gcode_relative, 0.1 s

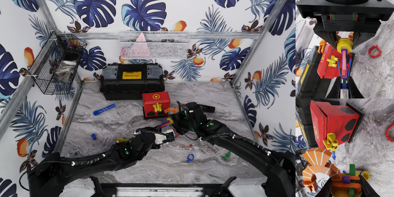R 313 -61 189, 57 50 -65, -56 -33 -76, 41. L 255 7 202, 79 -49 -37, -57 -35 -74, 14. Camera -122 54 900, 63 1 -78, 1 -100 0

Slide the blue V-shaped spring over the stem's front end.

T1 G91 G1 X-0.5 Y0.0 Z-0.1 A0.0 B0.0 C0.0 S0.0
T2 G91 G1 X1.1 Y-1.1 Z-0.4 A0.3 B0.0 C0.1 S0.0
